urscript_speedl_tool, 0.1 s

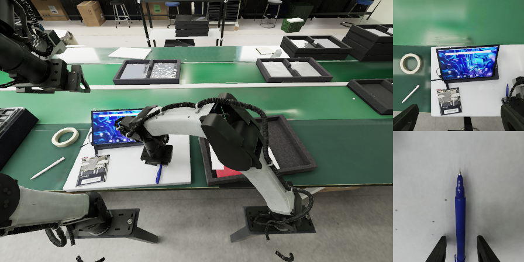R -138 555 278, -1 100 -1, 100 1 -7, 36. L -354 264 357, -3 87 49, 100 1 5, 94. Camera 588, 0 78 62, 100 0 0

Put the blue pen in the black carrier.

speedl(in_tool([0.000, 0.000, 0.000, 0.00, 0.00, 0.00]), a=5) # right
rq_move(167) # right
speedl(in_tool([0.000, 0.000, 0.000, 0.00, 0.00, 0.00]), a=5) # left
rq_move(0) # left
